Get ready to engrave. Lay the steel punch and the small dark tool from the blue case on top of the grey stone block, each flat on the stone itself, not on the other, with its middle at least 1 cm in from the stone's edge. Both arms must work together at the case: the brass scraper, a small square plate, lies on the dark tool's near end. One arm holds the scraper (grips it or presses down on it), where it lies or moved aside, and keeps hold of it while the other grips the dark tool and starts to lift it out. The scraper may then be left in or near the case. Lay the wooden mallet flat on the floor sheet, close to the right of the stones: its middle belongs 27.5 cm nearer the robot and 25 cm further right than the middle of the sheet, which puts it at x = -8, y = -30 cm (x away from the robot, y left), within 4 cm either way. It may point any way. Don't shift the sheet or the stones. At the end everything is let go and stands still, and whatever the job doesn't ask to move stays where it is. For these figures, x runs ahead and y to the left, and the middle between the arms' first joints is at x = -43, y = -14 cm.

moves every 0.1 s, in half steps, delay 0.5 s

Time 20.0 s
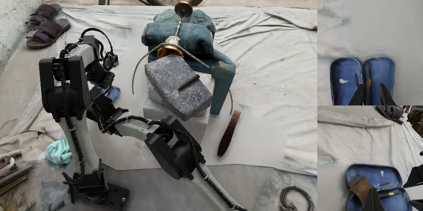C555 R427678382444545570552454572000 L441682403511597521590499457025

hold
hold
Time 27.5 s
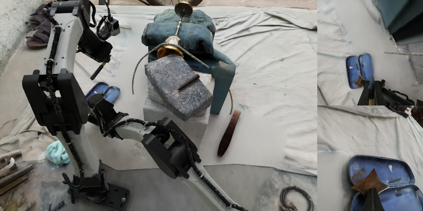C555 R427688383446548569552455573000 L452635396523592533582500443008

R519378481528488529500 L628384441523508474493
R505346496535490537500 L627402444520508477493
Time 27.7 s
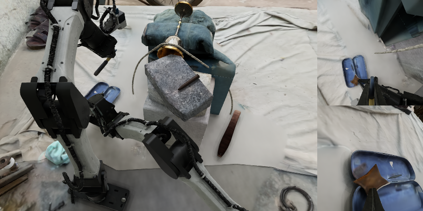C555 R429688381447551567550455574000 L460625391528590534578500437008

R498348507536492535540 L617438451512506486493
R491346513536492535540 L603460462508502493493
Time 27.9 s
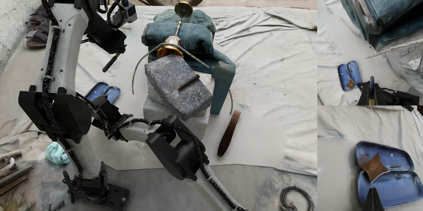C555 R434688376447554565548456576000 L471615385535586537573499432008

R483352520533494534525 L596480472506500498493
R477362520530494530500 L595494481504498501493
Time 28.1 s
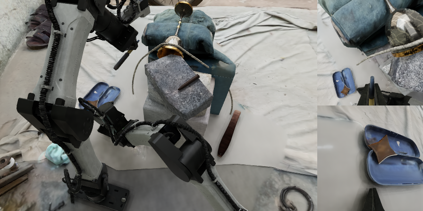C555 R440692370447557563546457578000 L482606380542582539569499428008

R472362523530494528500 L569522500499496509493
R472362523530494528500 L546538513496492514493
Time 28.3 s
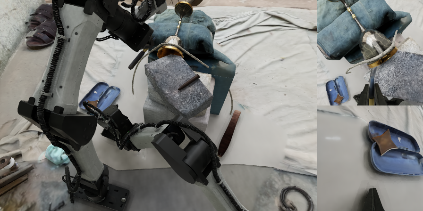C555 R443691367445556562545457578007 L494601374549578538564498423008

R472362523530494528500 L520540523495488516493
R472362523530494528500 L505540522495488516493
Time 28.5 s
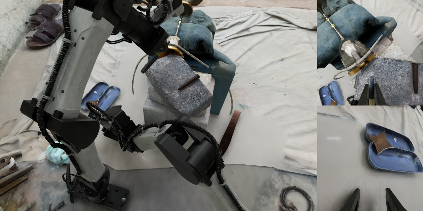C555 R445689367444554563546457578039 L503599368551578536560497420008

R472364525530496528500 L501534518496492514493
R475368527528500529500 L501538516493494517493
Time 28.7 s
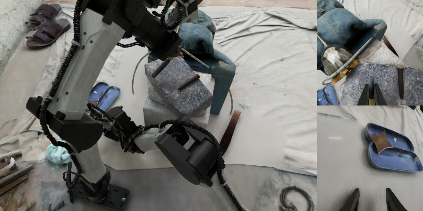C555 R445689366443553563546457578039 L511601364552579533557497418008

R477382528525502528500 L501540516492494515493
R480408525522502523500 L500540515491494518493
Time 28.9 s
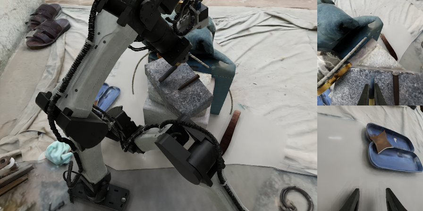C555 R445689366443553562545457578040 L515604364549582530557497418008

R485440519516502518500 L500536513492494515493
R488464514510502512500 L498532513494494514493
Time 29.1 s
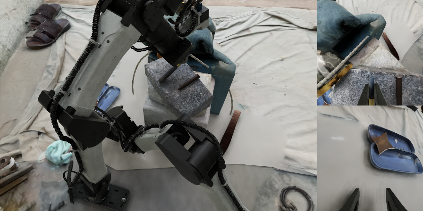C555 R444688366442553562544456579040 L515605364547583531558498419008

R491474511507502510500 L497530511493494513493
R492482509506502506500 L497528511493494513493
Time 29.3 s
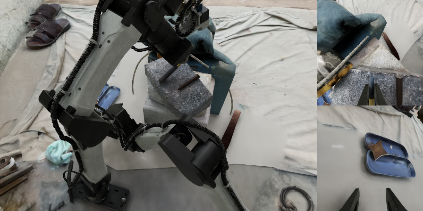C555 R443682366439549563545455577040 L515606364546583531558498419008

R494488506 L497528511493494513493
R497496503 L497524509495496512493
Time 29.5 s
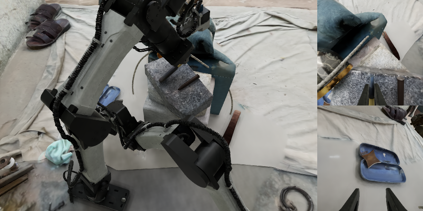C555 R443676368437543565547454576040 L515606365545584530558498419008

R500504500 L496518508497496509493
R502510499 L494514506499496509493
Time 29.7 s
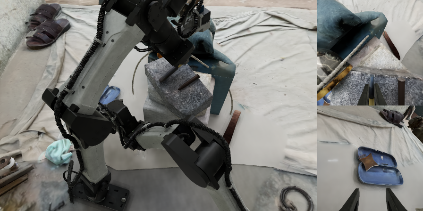C555 R442675368437541566548454575040 L515607365545584530558498419008

R502512499 L494514506498496507493
R502510499 L494514506498496507493
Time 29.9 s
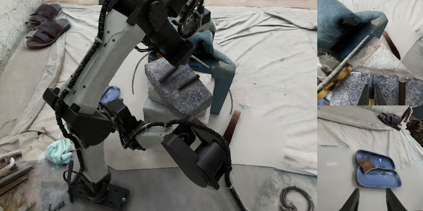C555 R441673369436538567549453574040 L515608365544585530559498419008

R502510499 L495512506498496507493
R502510499 L495512506498496507493
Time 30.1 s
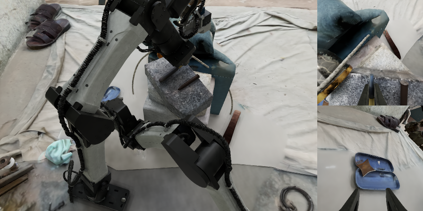C555 R441671369435536567549453573040 L516609366543585529559497419008

R502510499 L495512506498498507493
R502510499 L495508504
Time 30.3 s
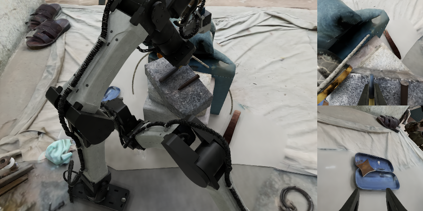C555 R441671369435536567549453573040 L516609366543585529559498419008

R502510499 L494506502
R502510499 L494504502
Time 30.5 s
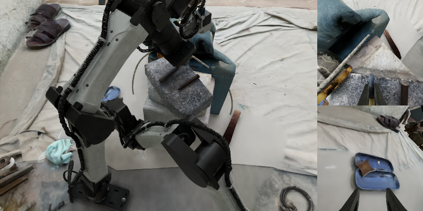C555 R441671369435536567549453573040 L516609366543586529559498420008

R502510499 L494502502
R502510499 L492502502
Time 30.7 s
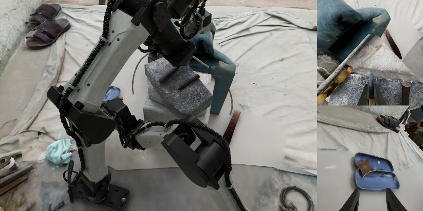C555 R441671369435536567549453573040 L516609366542586529560498420008

R501510497 L494502502
R501508497 L494502502
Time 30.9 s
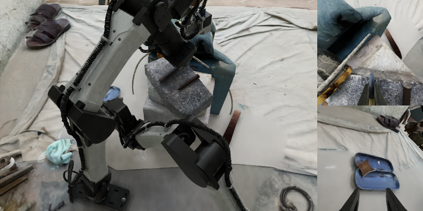C555 R441671369435536567549453573040 L516610366541586529560498420008

R501510497 L494502502
R499510498 L494502502
R499508498 L494502502
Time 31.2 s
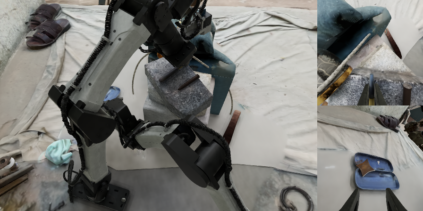C555 R441671369435536567550453573040 L516610366541587528560498420008

R499508498 L494502502
R499508498 L494502502
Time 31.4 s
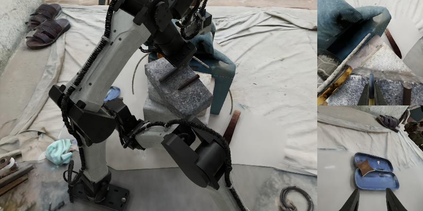C555 R441671369436536567550453573040 L516610366541587528560498420008

R499508498 L496500499501500502527
R499508498 L496498499501500502527
R502508499 L498492501503500501519
R502508499 L506484505505500496500
R502508499 L504470505508500491500
R499508498 L504458505510500486500
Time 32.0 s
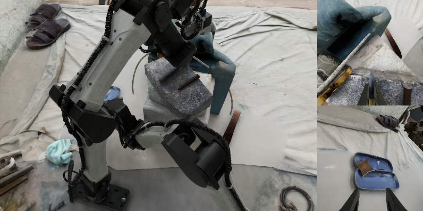C555 R441671369436536567550453573040 L516610366540587528560498420011

R499506498 L503440503517500480500
R499504498 L504426499519502473500
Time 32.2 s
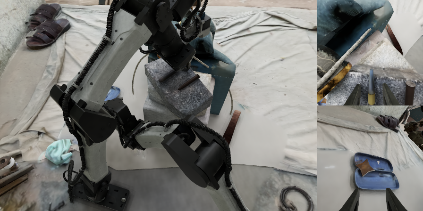C555 R441671369436536567550453573040 L515612365538589527560498420033

R500502500 L491412492522498470510
L481392485529494464510
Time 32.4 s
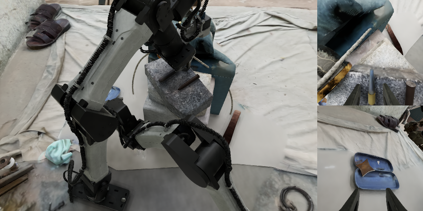C555 R441671369436536567550453573040 L514612365537589526561498420033

L461384470531486463523
L448384462529480464519
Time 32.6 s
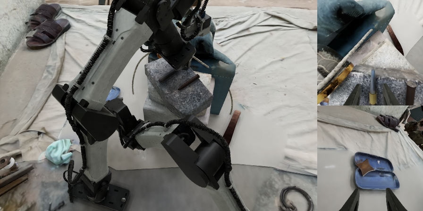C555 R441672369436537567549453573040 L514611366537588528561499421033

L453404469526480469519
L465426482521482475510
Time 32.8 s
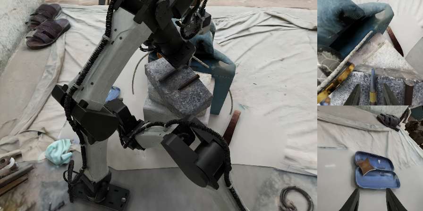C555 R441672369436537567549453573040 L514610366538588529561500421035

L484450496515486481505
L498460507513492481500
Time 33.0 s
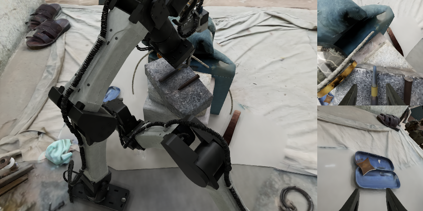C555 R441672369436537567549453573040 L512606365540586532562500422047

L502462508514494483500
L504462505514496483500
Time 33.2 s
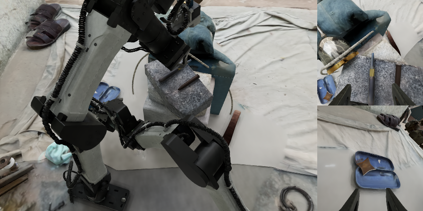C555 R441672369436537567549453573040 L508600360543582537565500424063

L504460505514498483500
L506460505513498481500
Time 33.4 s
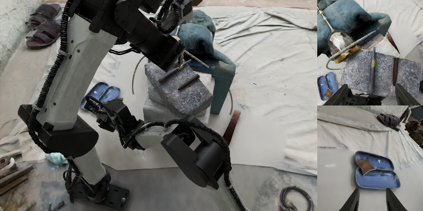C555 R441672369436537567549453573040 L504597358544580541568500427069

L506460505514500483500
L506464506514500485500
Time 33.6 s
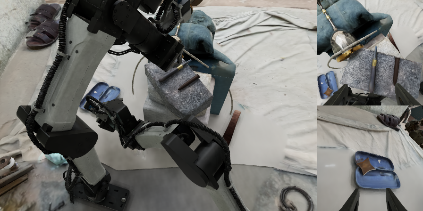C555 R441672369436537567549453573040 L504597358543580542570500428069

L508472506511500488500
L511486507506502492500
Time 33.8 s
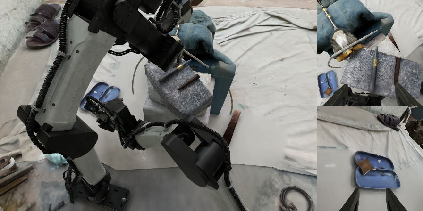C555 R441672369436537567549453573040 L504597359542580542570500429069

L509496508
L508502504
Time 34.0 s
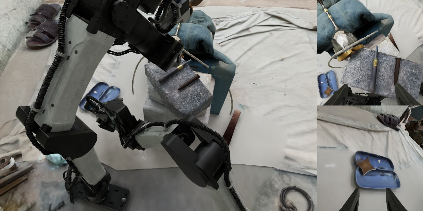C555 R441672369436537567549453573040 L503596359543579543571500429070

L506504500
L504504499
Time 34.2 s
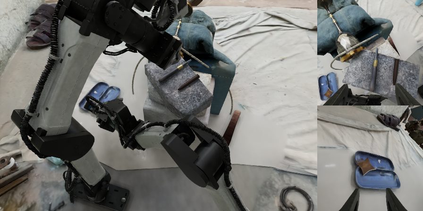C555 R441672369436537567549453573040 L503593358546576546571500430070

L504504499
L502506499
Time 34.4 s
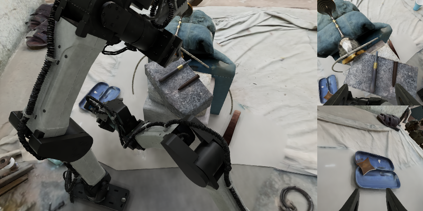C555 R441672369436537567549453573040 L503591359547574548571500430070

L503506501
L503504501
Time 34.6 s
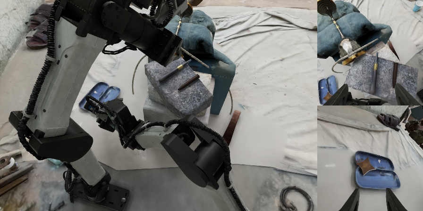C555 R441672369436537567549453573040 L503591359548574548571500430070

L501504502
L501504502
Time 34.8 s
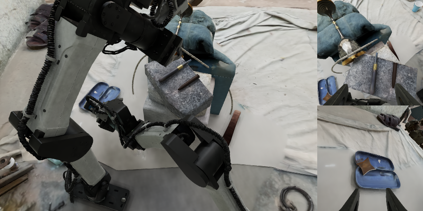C555 R441672369436537567549453573040 L504591359548573548571499430070

L501504502
hold
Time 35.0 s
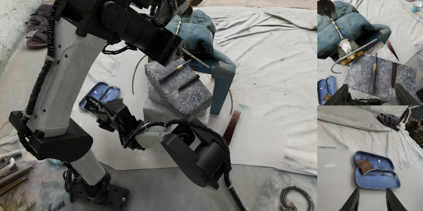C555 R441672369436537567549453573040 L504591359548574547571499429070

hold
hold
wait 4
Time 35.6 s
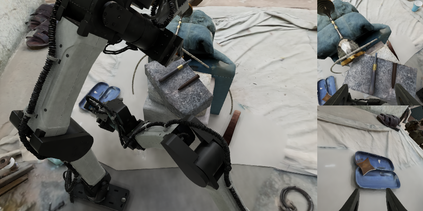C555 R441672369436537567549453573040 L504592359548574547571499429070

hold
hold
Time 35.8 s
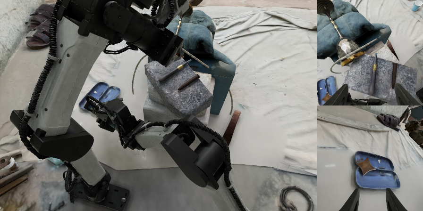C555 R441672369436537567549453573040 L504592360548574547571499429070

hold
hold
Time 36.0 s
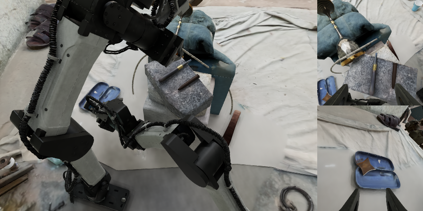C555 R441672369436537567549453573040 L504592360548574547571499429070

hold
hold
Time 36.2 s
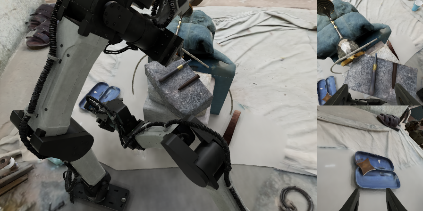C555 R441672369436537567549453573040 L504592360548574547571499429070

hold
hold
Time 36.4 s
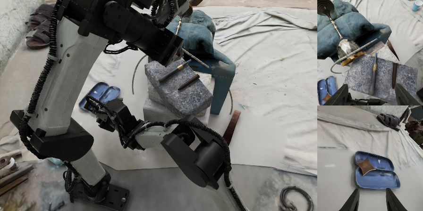C555 R441672369436537567549453573040 L504592360548574547571499429070

done
